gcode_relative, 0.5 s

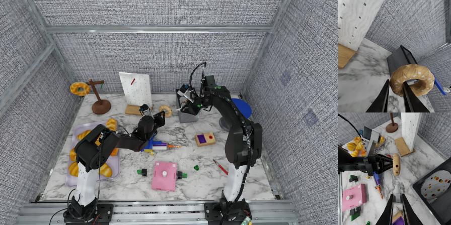R 438 -124 204, 24 69 -69, 88 -45 -15, 17. L 469 -9 127, 90 -41 -18, -17 -70 69, 25. Camera -128 -44 878, 63 -1 -78, -1 -100 0

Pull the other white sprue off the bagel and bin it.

T1 G91 G1 X0.7 Y-0.2 Z0.8 A0.0 B0.0 C0.0 S0.0
T2 G91 G1 X-0.2 Y0.1 Z-0.4 A0.0 B0.0 C0.0 S0.0
